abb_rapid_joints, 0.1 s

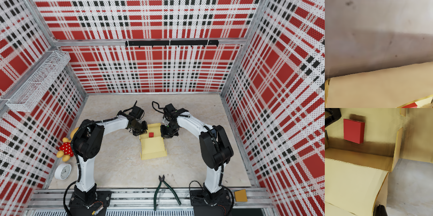R joints 28 107 79 -54 -21 20, 305 -76 83, -3 38 -92, 15 -91 -38, 0. L joints -29 119 80 -30 14 -45, 383 49 15, 18 -38 -91, 20 -89 41, 0. Camera -120 -68 875, 64 0 -77, -1 -100 -1
T_ROB_R: MoveAbsJ [28.0,106.5,79.3,-53.6,-20.6,20.5], vmax, fine, tool0;
T_ROB_R: g_MoveTo 0.0;
T_ROB_L: MoveAbsJ [-28.8,118.6,79.9,-30.3,14.1,-45.0], vmax, fine, tool0;
T_ROB_L: g_MoveTo 0.0;

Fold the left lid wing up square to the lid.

T_ROB_R: MoveAbsJ [25.5,107.1,80.8,-57.2,-22.1,17.2], vmax, fine, tool0;
T_ROB_L: MoveAbsJ [-28.8,120.2,79.8,-31.2,13.7,-44.9], vmax, fine, tool0;
